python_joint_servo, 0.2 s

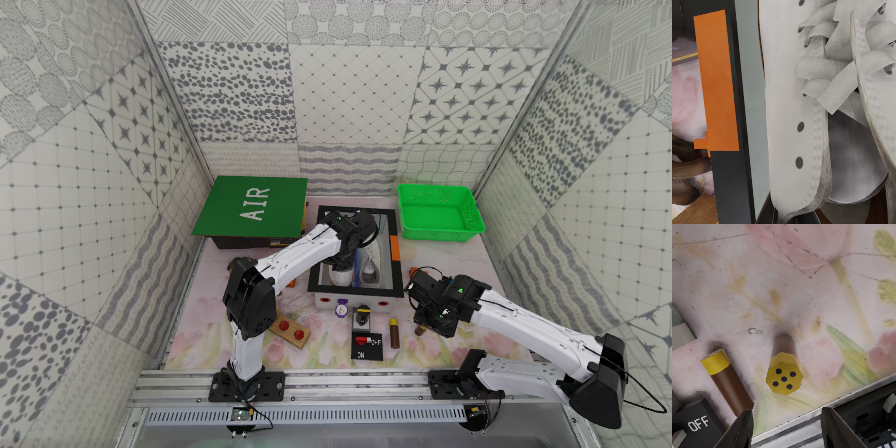R joints 48 63 51 -75 10 76, 134 -202 123, 16 -8 -98, -47 -88 0, 45. L joints -46 109 101 -74 -23 -33, 317 72 168, 35 16 -92, -15 -96 -22, 10. Camera -132 80 886, 63 -2 -77, -1 -100 2
right.servo_j([0.844, 1.107, 0.893, -1.303, 0.181, 1.320])
right.gripper.move(0.045)
left.servo_j([-0.802, 1.894, 1.761, -1.291, -0.395, -0.578])
left.gripper.move(0.010)

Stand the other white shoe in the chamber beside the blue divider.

left.servo_j([-0.797, 1.877, 1.737, -1.247, -0.399, -0.561])
left.gripper.move(0.000)
